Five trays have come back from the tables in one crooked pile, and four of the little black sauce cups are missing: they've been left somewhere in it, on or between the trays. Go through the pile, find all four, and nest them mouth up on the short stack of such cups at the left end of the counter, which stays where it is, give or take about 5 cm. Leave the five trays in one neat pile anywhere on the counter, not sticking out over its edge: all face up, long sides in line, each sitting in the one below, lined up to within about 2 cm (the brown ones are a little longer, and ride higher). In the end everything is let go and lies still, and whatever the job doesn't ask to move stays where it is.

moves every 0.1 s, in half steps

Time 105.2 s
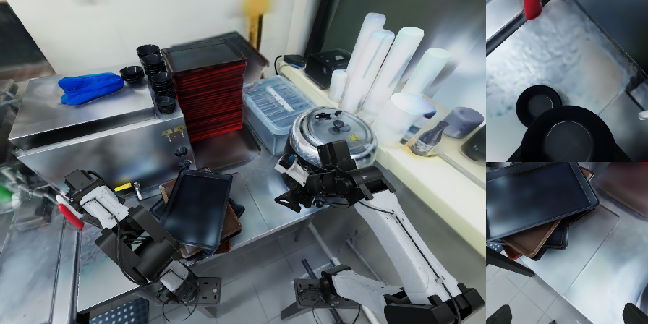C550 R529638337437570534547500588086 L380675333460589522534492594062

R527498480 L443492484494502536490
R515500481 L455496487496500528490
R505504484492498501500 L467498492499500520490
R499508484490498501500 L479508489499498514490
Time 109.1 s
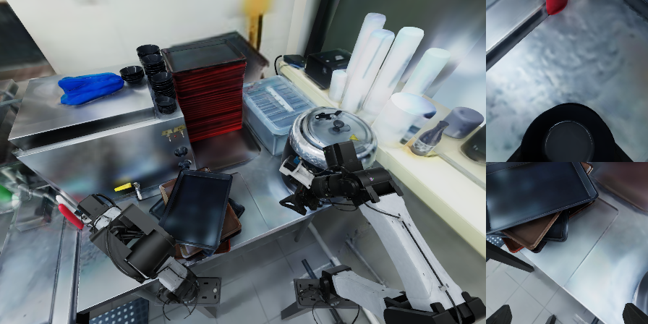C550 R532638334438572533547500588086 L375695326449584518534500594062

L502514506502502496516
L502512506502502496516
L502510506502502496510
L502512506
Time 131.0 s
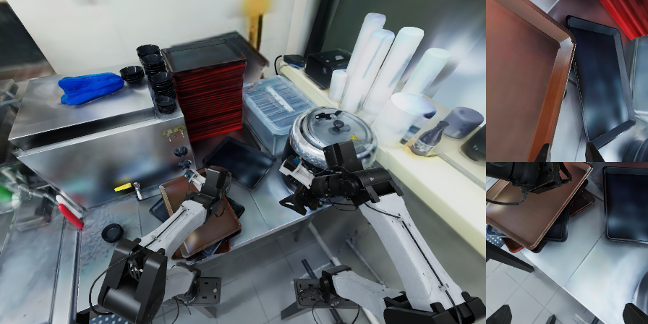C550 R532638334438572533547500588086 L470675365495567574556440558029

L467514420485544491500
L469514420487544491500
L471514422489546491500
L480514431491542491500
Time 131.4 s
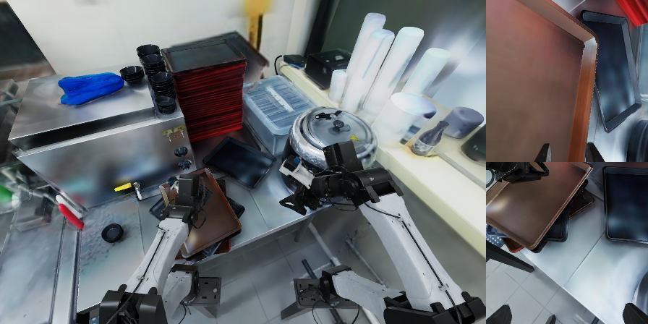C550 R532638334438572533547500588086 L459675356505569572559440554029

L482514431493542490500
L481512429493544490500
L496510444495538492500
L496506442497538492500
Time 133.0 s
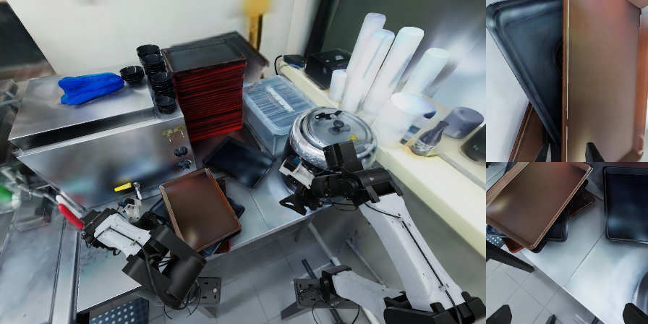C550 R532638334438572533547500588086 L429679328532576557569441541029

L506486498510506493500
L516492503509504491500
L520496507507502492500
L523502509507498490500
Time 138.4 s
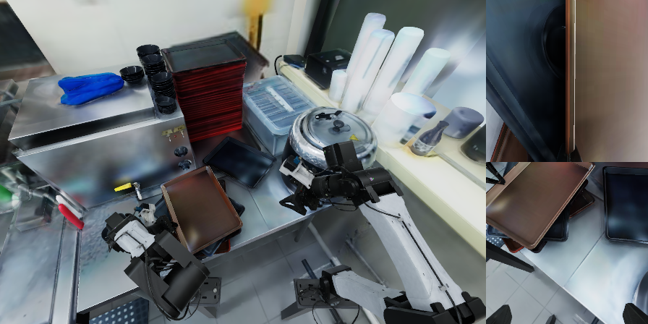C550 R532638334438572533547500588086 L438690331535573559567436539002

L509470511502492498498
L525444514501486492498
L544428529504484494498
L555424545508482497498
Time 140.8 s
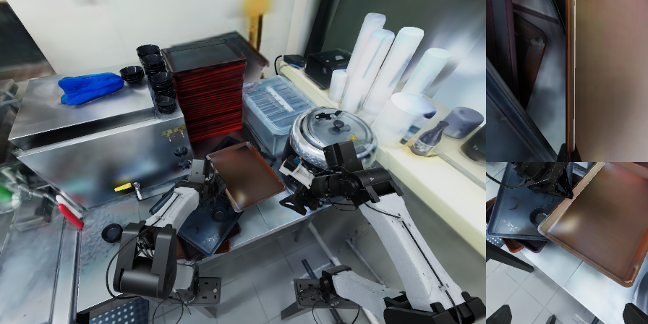C550 R532638334438572533547500588086 L481681368538576553567438540002

L481450643530472500498
L482448625530476500498
L484450623532470500498
L486454627530464498498
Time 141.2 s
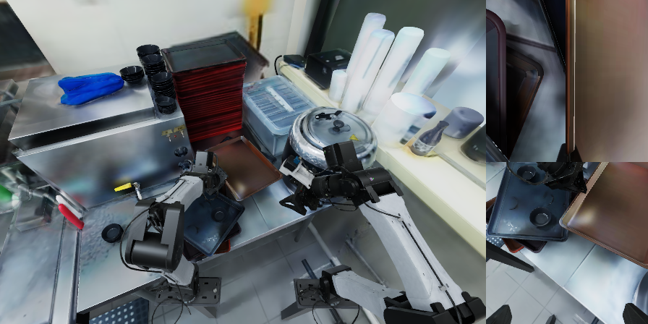C550 R532638334438572533547500588086 L479684379532576556564439547002

L487454615530468498498
L495456611530464498498
L504452600530462498498
L514452599532460498498
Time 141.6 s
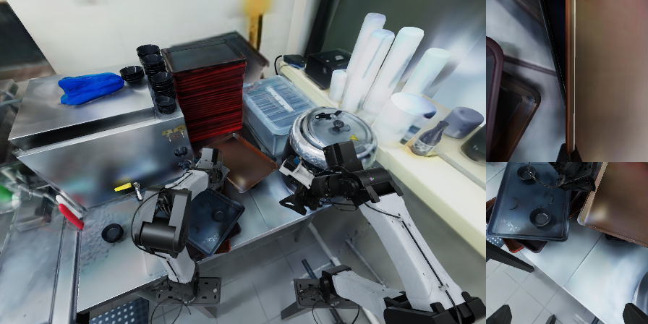C550 R532638334438572533547500588086 L479687387523577559558440556002

L518454599532456498498
L518458589532454498498
L517458585532452496498
L521464579532456496498
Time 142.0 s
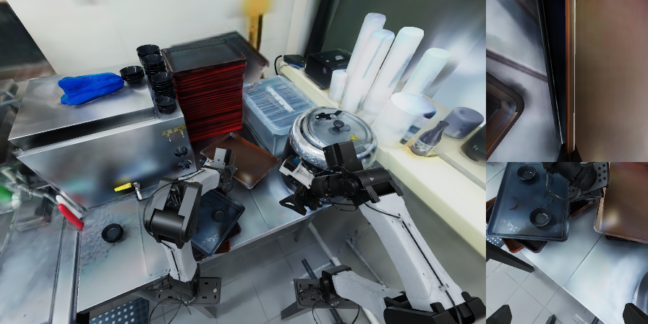C550 R532638334438572533547500588086 L485691391513578561550441564002

L521464575532460496498
L513458571532466496498
L506458566530474496498
L502456562530480498498
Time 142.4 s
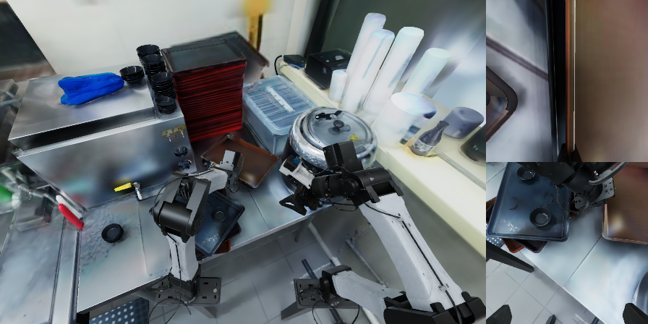C550 R532638334438572533547500588086 L488695393507578562544442569002

L502460558530484498498
L504460556528486498498
L505462554528488498498
L505464552526490498498
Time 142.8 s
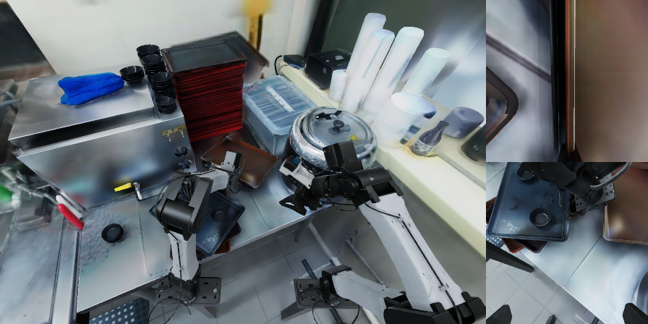C550 R532638334438572533547500588086 L488698393506579562543442569002

L505466550526490500498
L505466550526490500498
L503462550528490498498
L501458550528490498498
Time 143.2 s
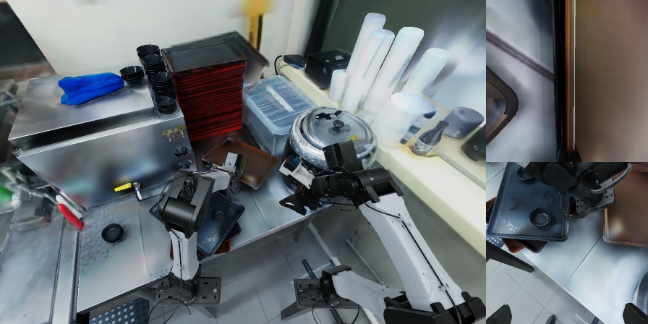C550 R532638334438572533547500588086 L489699393506579561544443569002

L499454550528490498498
L499456548526488498498
L497456546526488498498
L497456546526488498498
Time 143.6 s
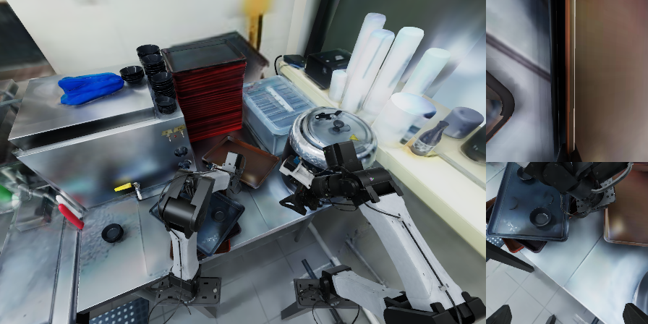C550 R532638334438572533547500588086 L489699394506578562543442569002

L497456546526490500498
L497456546526490500498
L497456546526490500498
L497456546526490500498
L499456546526490500498
L499458542524490498498
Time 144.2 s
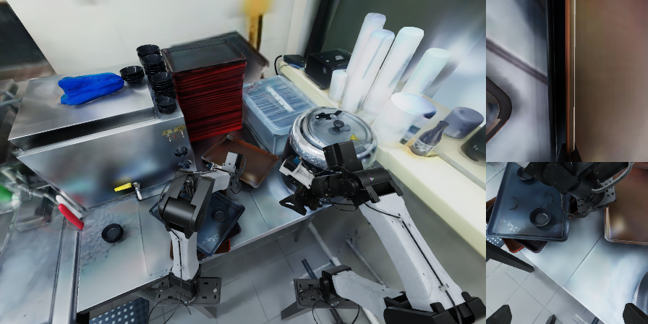C550 R532638334438572533547500588086 L489698394505577563543441569002

L501462540522492499498
L500462538522492499498
L500462538522492499498
L500462538522492499498
L500462538520492499498
L502464538520492499498
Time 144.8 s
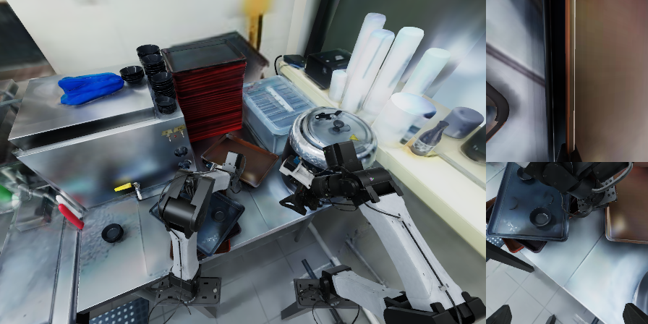C550 R532638334438572533547500588086 L488698395505577564543441568002

L502466536520494497498
L504466534518494497498
L504468532518494497498
L502468530516496497498
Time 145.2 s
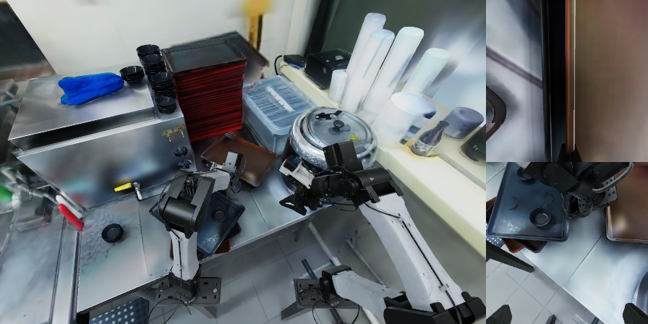C550 R532638334438572533547500588086 L488697396504576565542440568002

L502468530516496497498
L502470530516496497498
L502470530516496497498
L505474542518494497498
L507478552520492499498
L507484554520492499498
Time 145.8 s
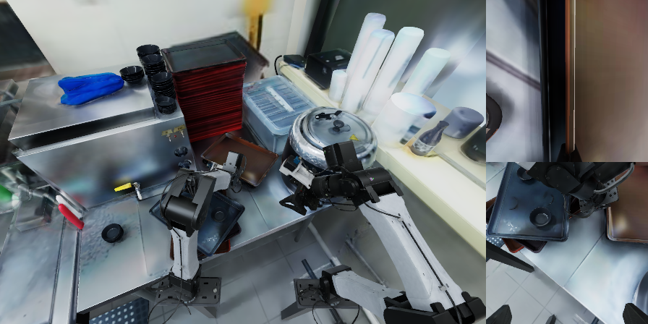C550 R532638334438572533547500588086 L488698397504576565542440568002

L505486550520492499498
L505484540518492497498
L502484536518494497498
L502484528514494499498
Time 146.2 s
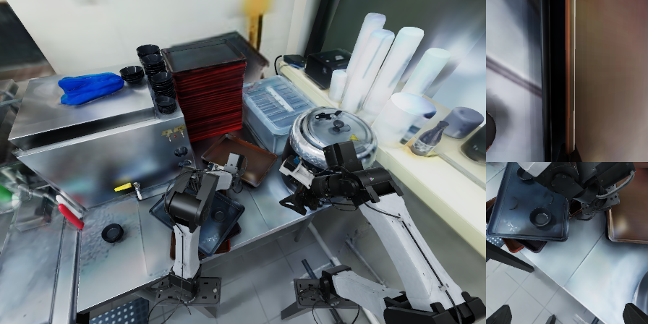C550 R532638334438572533547500588086 L489702398502575566542440568002

L499490522510496499498
L497494516506496502498
L497498512504496502498
L497498512504496502514
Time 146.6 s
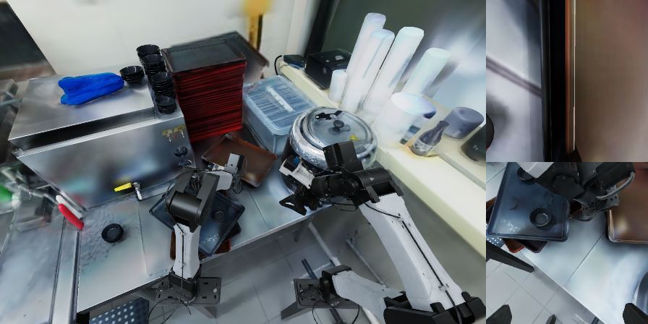C550 R532638334438572533547500588086 L489702398502576565542440568003

L497496512504496502506
L495494512506496502500
L495496512504496502500
L495498510504496502500
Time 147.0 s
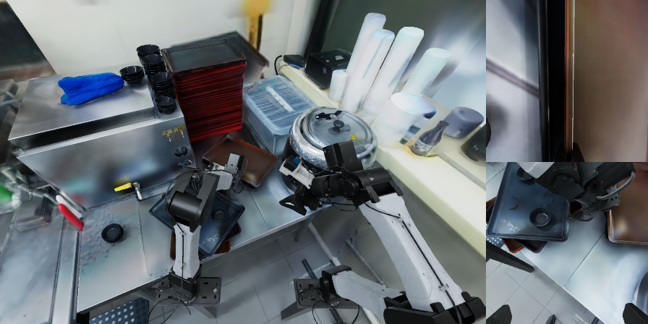C550 R532638334438572533547500588086 L489702399503575566542439568006

L495498510504496502500
L495498510504496502500
L495494508504496502524
L492490506504496502524
L490476501504496502513
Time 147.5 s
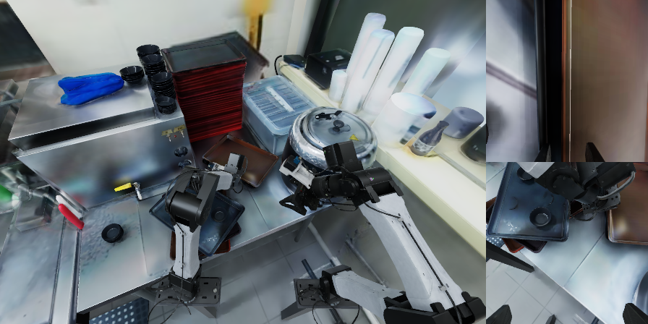C550 R532638334438572533547500588086 L489702399502574567541439567029

L486462493
L481438485504496500500
L477414479506496500500
L473426452490498503500
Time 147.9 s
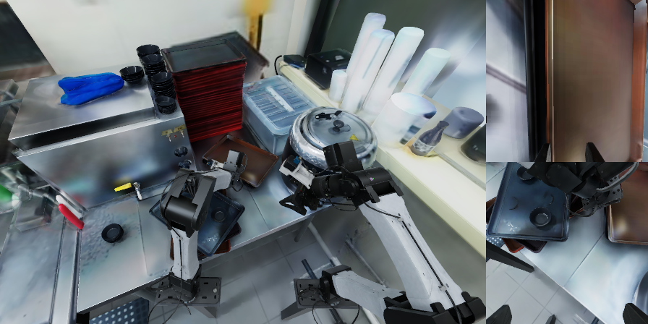C550 R532638334438572533547500588086 L489696399503573568541437566029

L471456424472500506500
L473490428468500508500
L475496417460500507500
L478486411456502507500
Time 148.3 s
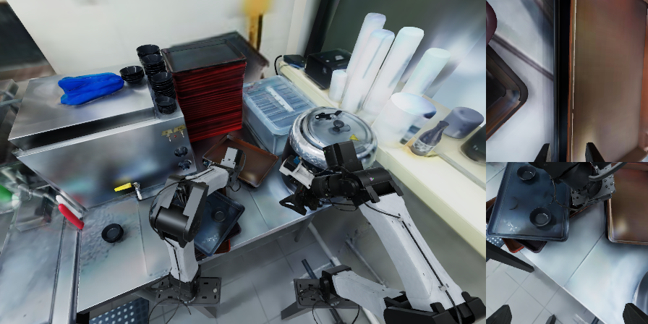C550 R532638334438572533547500588086 L486691390500580561543445572029

L483476425464502504500
L483462421466502502510
L482464409462504502510
L482470413464504502506
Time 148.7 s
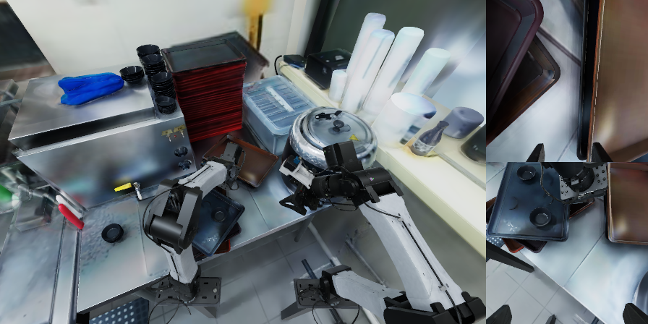C550 R532638334438572533547500588086 L484687381499588547545458579039

L482468405462504500515
L477470397460504501514
L478474405464504500508
L476476399462504502514
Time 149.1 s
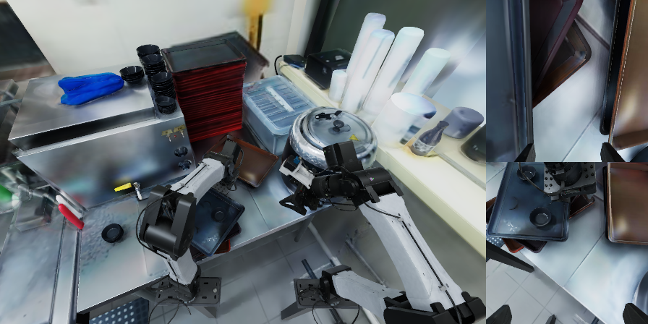C550 R532638334438572533547500588086 L483683371500594534547470583053

L473480393460504503514
L476482401464504502508
L473478397462504502514
L474476401462506502513
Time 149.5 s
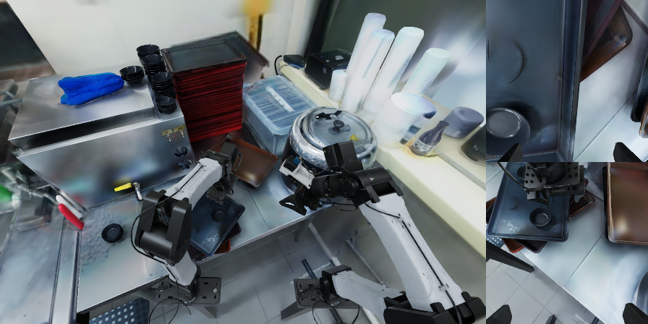C550 R532638334438572533547500588086 L480681359499598519548483586073

L476476409466504502507
L477478415468504500508
L479480421472504500508
L482482433476504500505
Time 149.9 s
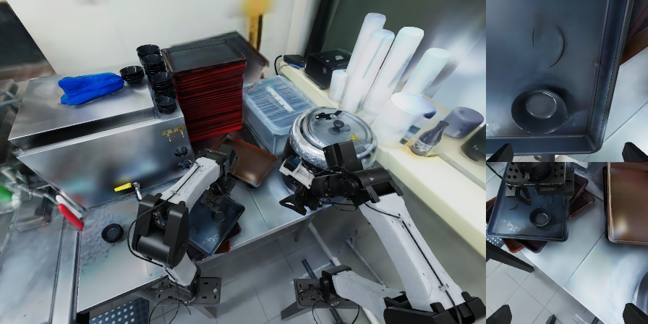C550 R532638334438572533547500588086 L478679350499600507549495587087

L487492449482504499500
L487502461486502501500
L488510467490502501500
L488516469490500501500
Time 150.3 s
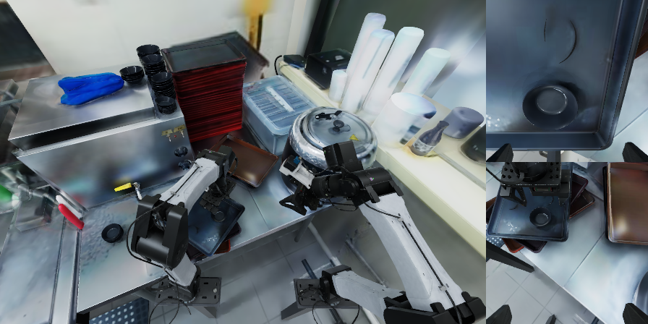C550 R532638334438572533547500588086 L478679347499600503550498586088

L488518473492500501500
L491514479
L491514481
L491508479
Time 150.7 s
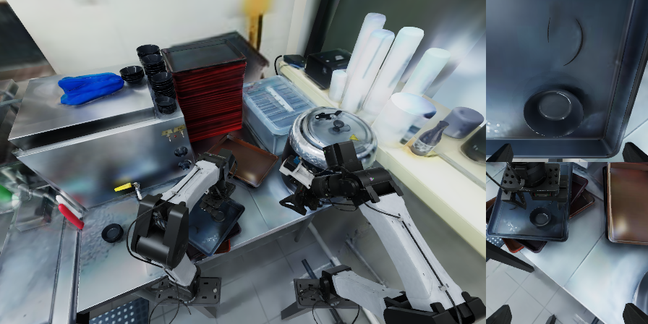C550 R532638334438572533547500588086 L477683346499600502550499586088

L491504479
L491500479494500500500
L491498479494500500500
L490498477494500500500
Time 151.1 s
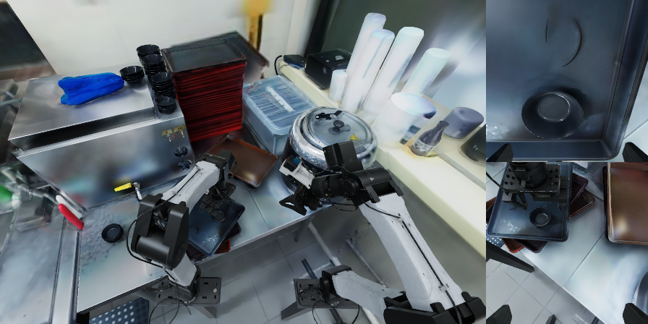C550 R532638334438572533547500588086 L477683347499600502550498586088

L490498477492500501500
L490498477492500501500
L490498477492500501500
L490498477492500501500
L490498477492500501500
L490498477492500501500
L493500478494500500500
L495500484
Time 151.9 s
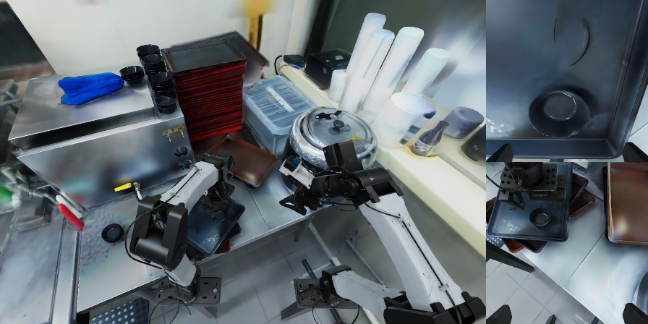C550 R532638334438572533547500588086 L477683345499600501550500587088

L497500488
L497500492
L497500492
L497500492
L497500492
L497500492
L497500492
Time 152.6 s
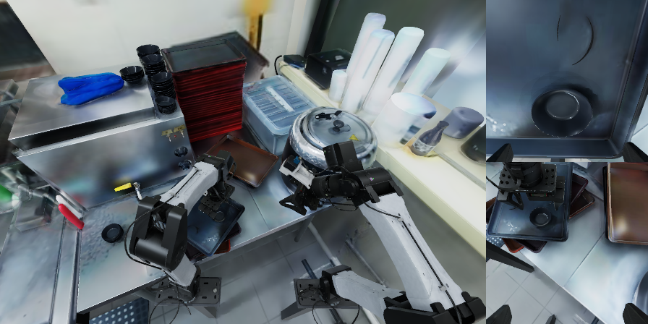C550 R532638334438572533547500588086 L476683344499600500550500586088

L498500494
hold
hold
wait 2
L502526498
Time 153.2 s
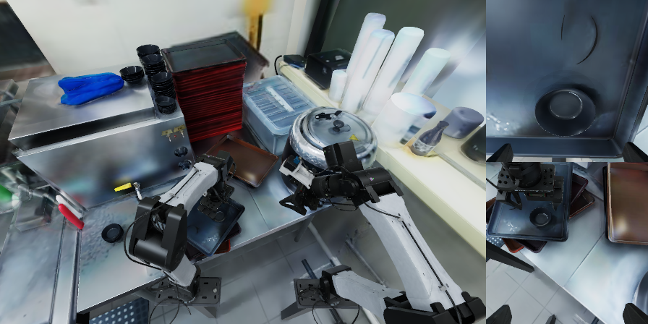C550 R532638334438572533547500588086 L476683343499600499550501586088

L502552496
L502566500500500500500
L507564512
L509550521508500499500
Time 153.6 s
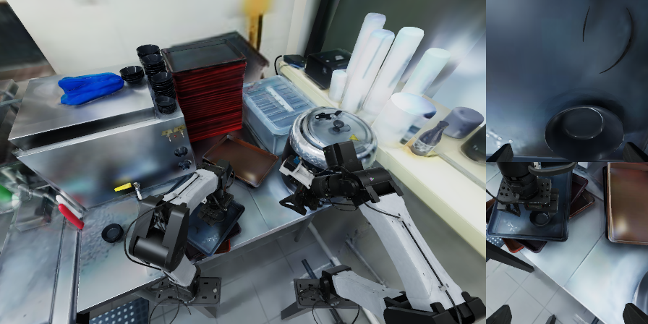C550 R532638334438572533547500588086 L475691340498600497550504586088

L509546521
L509534521
L507524520
L505518518502500500486
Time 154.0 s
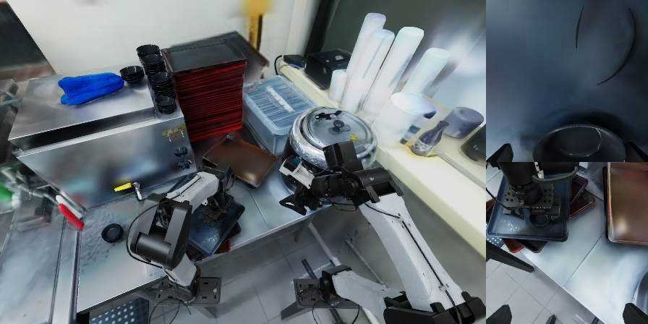C550 R532638334438572533547500588086 L475695341499600498550502586088

L505514514502500500486
L503514510500500500492
L505514508
L505514508
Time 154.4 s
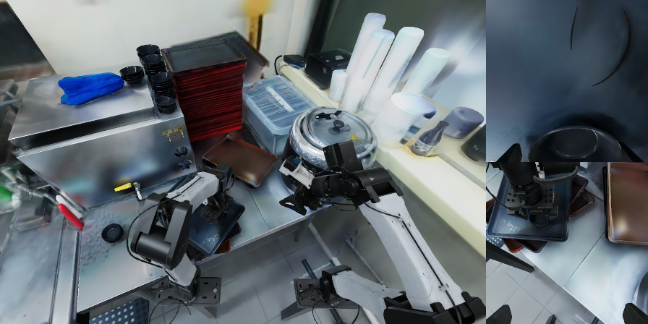C550 R532638334438572533547500588086 L476695342499600499550501586074

L504514506
L504512506498500502476
L504512506498500502476
L505512508498500502487
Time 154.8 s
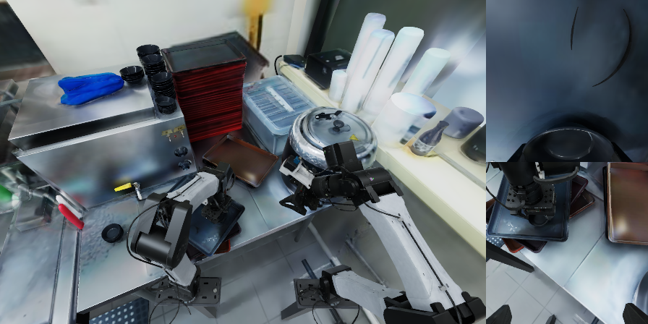C550 R532638334438572533547500588086 L476695342499600499550501586061

L503512508500500502489
L503512508498500502489
L503512508500500502489
L494486494494504502490
L483460483490508505490
L451438483492512503490
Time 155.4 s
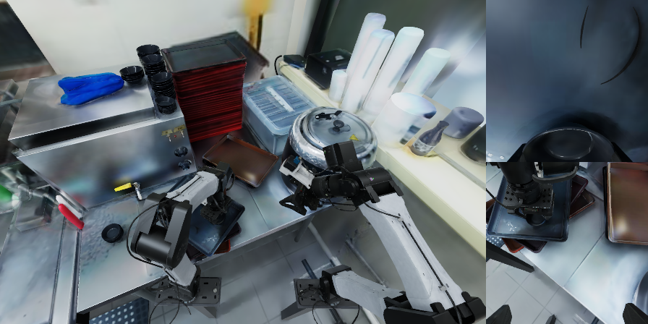C550 R532638334438572533547500588086 L475695340498600496552504586061

L425422491498512500490
L409436494502512500490
L411458492502514500490
L417478491502516500490
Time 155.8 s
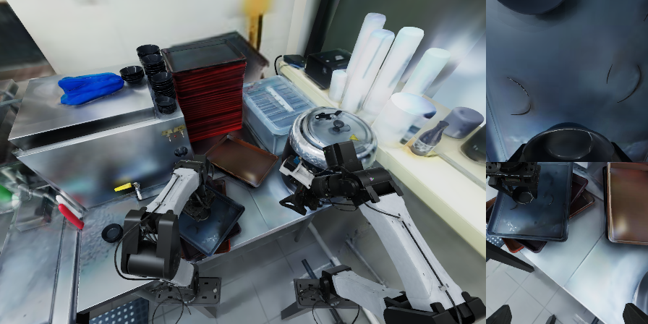C550 R532638334438572533547500588086 L460685339499600497552503585061

L415486493502516500490
L415488493502514502490
L415492491500514502490
L443494494500514502490
